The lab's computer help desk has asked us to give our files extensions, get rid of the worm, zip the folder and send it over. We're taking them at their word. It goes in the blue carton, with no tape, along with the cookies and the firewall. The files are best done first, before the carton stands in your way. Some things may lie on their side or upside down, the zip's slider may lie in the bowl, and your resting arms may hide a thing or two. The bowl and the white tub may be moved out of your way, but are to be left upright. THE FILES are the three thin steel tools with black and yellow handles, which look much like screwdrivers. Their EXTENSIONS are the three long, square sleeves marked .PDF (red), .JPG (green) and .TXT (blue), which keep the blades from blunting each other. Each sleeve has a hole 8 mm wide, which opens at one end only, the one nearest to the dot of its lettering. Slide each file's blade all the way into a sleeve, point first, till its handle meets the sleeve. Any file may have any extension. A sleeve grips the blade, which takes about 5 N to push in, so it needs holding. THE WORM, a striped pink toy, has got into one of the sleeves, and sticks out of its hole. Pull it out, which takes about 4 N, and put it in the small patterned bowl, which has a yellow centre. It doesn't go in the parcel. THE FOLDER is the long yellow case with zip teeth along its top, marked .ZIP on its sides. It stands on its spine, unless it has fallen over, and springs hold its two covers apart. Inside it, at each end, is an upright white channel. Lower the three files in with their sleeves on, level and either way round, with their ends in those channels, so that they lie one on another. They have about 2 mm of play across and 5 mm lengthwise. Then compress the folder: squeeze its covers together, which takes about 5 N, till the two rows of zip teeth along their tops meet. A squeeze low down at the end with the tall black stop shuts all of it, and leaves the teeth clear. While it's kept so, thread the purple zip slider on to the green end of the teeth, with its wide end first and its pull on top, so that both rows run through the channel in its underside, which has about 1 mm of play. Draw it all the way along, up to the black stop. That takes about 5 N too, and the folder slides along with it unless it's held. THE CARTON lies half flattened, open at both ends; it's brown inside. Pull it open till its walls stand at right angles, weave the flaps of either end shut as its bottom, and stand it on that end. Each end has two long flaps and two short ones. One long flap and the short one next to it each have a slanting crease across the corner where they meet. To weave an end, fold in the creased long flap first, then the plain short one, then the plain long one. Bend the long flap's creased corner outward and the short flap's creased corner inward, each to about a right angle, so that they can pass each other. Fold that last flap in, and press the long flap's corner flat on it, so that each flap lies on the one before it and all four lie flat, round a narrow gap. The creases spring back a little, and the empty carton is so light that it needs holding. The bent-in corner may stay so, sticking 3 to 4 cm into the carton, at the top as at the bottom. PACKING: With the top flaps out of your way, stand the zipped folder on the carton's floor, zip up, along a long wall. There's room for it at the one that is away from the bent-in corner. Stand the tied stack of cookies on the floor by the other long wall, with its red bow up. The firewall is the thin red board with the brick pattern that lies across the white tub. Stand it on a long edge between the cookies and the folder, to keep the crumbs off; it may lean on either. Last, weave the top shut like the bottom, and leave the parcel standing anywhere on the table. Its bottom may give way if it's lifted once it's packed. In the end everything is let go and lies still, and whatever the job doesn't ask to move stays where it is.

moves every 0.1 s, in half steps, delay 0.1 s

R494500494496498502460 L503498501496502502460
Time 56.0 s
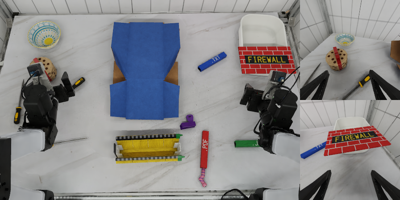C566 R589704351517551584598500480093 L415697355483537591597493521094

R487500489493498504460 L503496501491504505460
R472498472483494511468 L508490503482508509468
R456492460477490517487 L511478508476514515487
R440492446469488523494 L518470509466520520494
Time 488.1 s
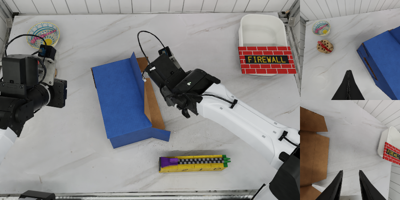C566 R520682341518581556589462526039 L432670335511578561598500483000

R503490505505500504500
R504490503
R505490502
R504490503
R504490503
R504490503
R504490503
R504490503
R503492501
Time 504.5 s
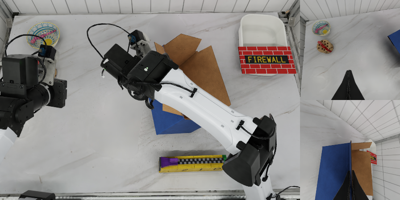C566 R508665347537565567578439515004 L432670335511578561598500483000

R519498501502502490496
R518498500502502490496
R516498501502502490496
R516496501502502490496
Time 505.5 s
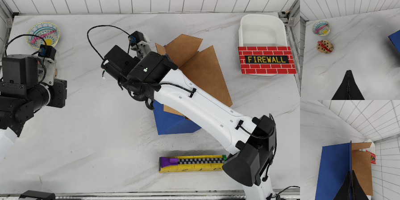C566 R509666348539564567577438515004 L432670335511578561598500483000

R512496501
R512496501
R512496501
R512496501
R512496501
R512496501
R509498500
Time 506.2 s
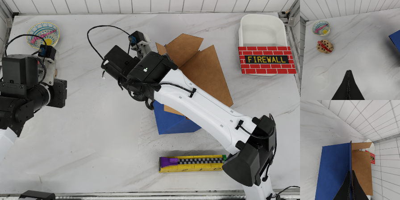C566 R509666348539563567576437514004 L432670335511578561598500483000

R507498501
R507498501
R505498502
R504498500
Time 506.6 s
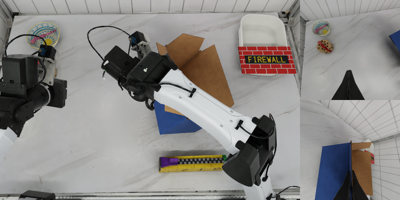C566 R510666347540562567576436514004 L432670335511578561598500483000

R504496500
R504496500
R504496500
R504496500
R504496500
R503496501
R503496501
R502496499
hold
R490502498
R480508497502498499496
R466516495
R449524493501500497496
R436530491499500503496
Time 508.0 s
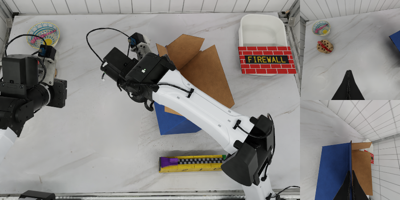C566 R510666347542562567574435514004 L432670335511578561598500483000

R438528490499502507496
R445524486499502512496
R445522486498502517496
R442526485497502520496
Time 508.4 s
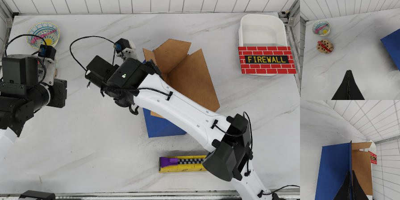C566 R500671346541562567575435514004 L432670335511578561598500483000

R438532485494502523496
R435542484493502526496
R435546484492502527496
R449540489492502524496
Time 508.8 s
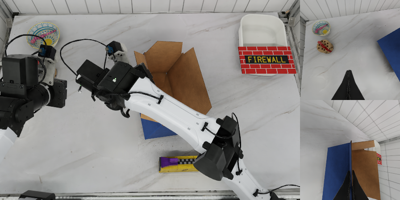C566 R493673345537564567579440514004 L432670335511578561598500483000

R450542490492502527496
R452542491493500529496
R452540491493500529496
R454536490494500531496
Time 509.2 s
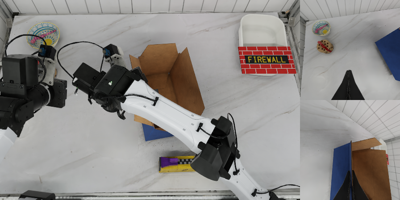C566 R489678344533568565582446515004 L432670335511578561598500483000

R455518492495500537496
R459514490495500537496
R463500490496500536496
R467494493494500544496
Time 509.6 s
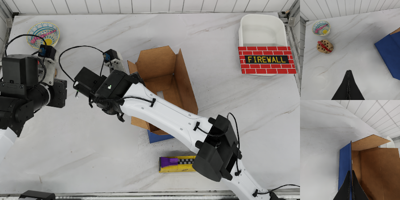C566 R486683343529571564586451516004 L432670335511578561598500483000

R469496494491500552496
R473498496489500560496
R472498499489500565496
R471498502490500562496
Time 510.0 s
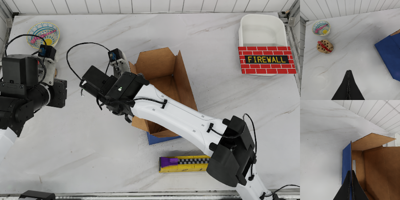C566 R486682342517576563592465517004 L432670335511578561598500483000

R470500502490498557496
R465500503490498550496
R465502503491498543496
R464500501494498535496
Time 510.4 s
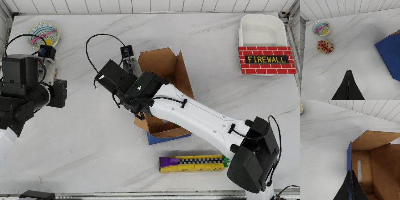C566 R487681342503580560597484517004 L432670335511578561598500483000

R463500499494498528496
R465500498494498523496
R470500498495498521496
R471498497497498520496
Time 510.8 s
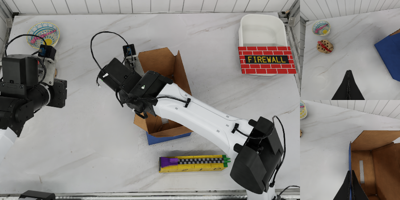C566 R486681342499581559598489517004 L432670335511578561598500483000

R471498497496498518496
R472498499496498518496
R472498499496498518496
R472500499496498518496
R472498499496498518496
R472500499496498518496
R471500497496496518496
R472498499496496518496
R472498499496498518496
R474500498498498517496
R474498498498498517496
R474498498498498517540
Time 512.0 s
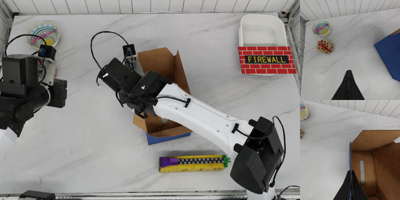C566 R485681342498581559598490517004 L432670335511578561598500483000

R474500498497498515540
R476498497497498515530
R477498499497496515505
R477498499497496515500
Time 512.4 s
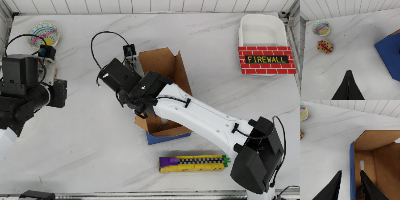C566 R485681343498580559598491516046 L432670335511578561598500483000

R477496499497496515500
R476496497496496514500
R476496497496496514500
R478496496496496514500
R476496497496496514500
R478482496498496513500
R478468496497496511500
R480442497497498508500
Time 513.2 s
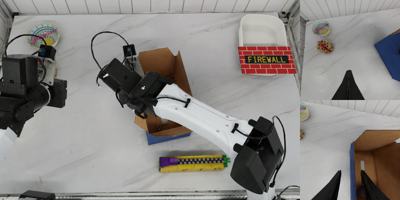C566 R485681343497580559598491516047 L432670335511578561598500483000

R481418499498498505500
R485422497497500499500
R491440491496500493500
R494466485493500490500
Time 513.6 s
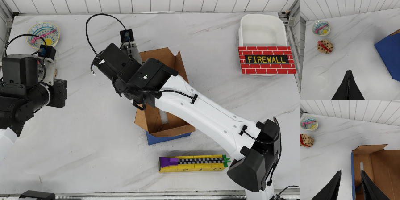C566 R483667344495578562599494516047 L432670335511578561598500483000

R492480481491498491500
R495484482490498494500
R497484486492498497500
R511492487491498500500
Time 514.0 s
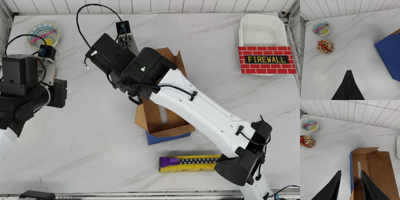C566 R483659344498579562598490515047 L432670335511578561598500483000

R524502490489498501500
R547508491487498505500
R567496490488496511500
R589478494490496519500
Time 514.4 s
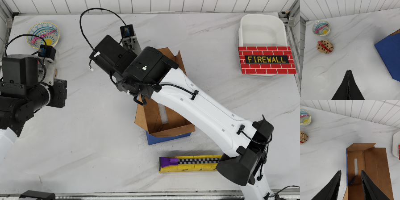C566 R490663342505583556598484515047 L432670335511578561598500483000

R591468497491494525500
R588472499491492525500
R580486498490490523500
R562494497489488522500
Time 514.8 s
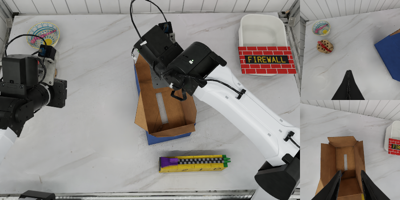C566 R511661341504586551599488512047 L432670335511578561598500483000

R548496497491488521500
R522492499495486521500
R506490499497486520500
R487488498499488519500
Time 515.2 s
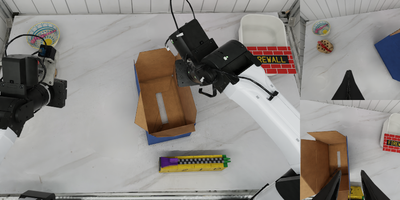C566 R524662341502589546599491513047 L432670335511578561598500483000

R478486501500490518500
R475486500501492515500
R478486501503492514500
R479486502503494514500
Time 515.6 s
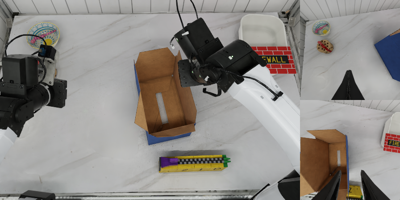C566 R525662340500590545599493515047 L432670335511578561598500483000

R479486502503494514500
R479486502503494514500
R479486502503494514500
R479486502503494514500
R479486502503494514500
R479486502503494514500
R482486500503496514500
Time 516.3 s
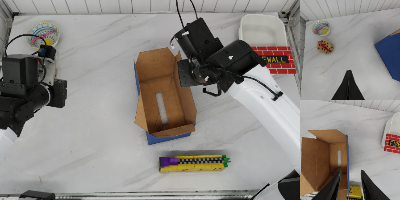C566 R524662340499589545599493516047 L432670335511578561598500483000

R487488500503496510500
R493492499501498506500
R496498502
hold
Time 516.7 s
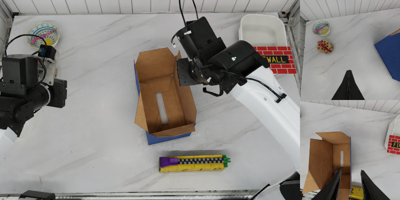C566 R522660340494589546598498518047 L432670335511578561598500483000

hold
hold
R499514503500500500492
R497528504501498497492
R496544502502498495500
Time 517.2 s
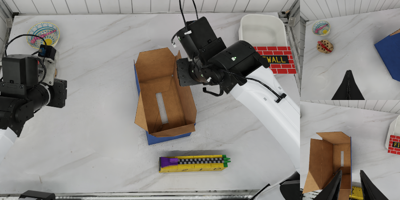C566 R522661340493589545598498518042 L432670335511578561598500483000

R497548504504498495500
R497540506505498497500
R497532508508500498500
R495526512509500500500
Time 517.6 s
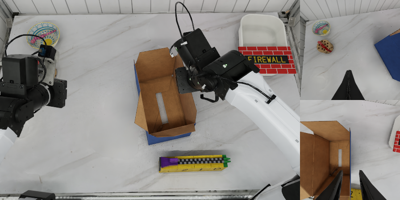C566 R523671339495590543598496519040 L432670335511578561598500483000

R497524508509500500500
R497516508507500501500
R497512508507500501500
R497508508507502501500
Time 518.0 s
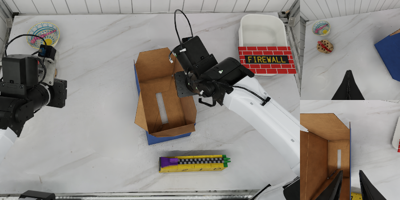C566 R522676340495590544598496519040 L432670335511578561598500483000

R498512505
R499512503
R500506504
R500506504
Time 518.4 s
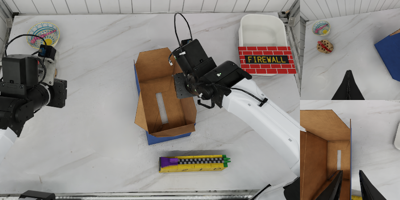C566 R522678340494589545598497519040 L432670335511578561598500483000

R500508504
R501510502
R503506501
hold
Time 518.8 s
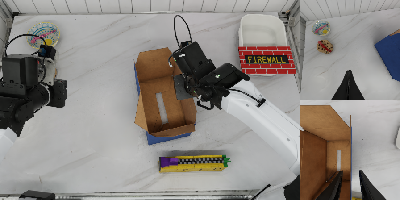C566 R522680340494589545598497519040 L432670335511578561598500483000

R501496502
R503496501
R503496501
R503496501
R503496501
R503496501
R503496501
R503496501
R503496501
hold
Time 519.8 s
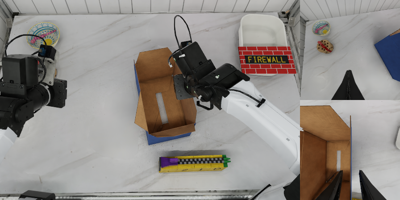C566 R522680340494589545598497519040 L432670335511578561598500483000

hold
hold
hold
R496502497
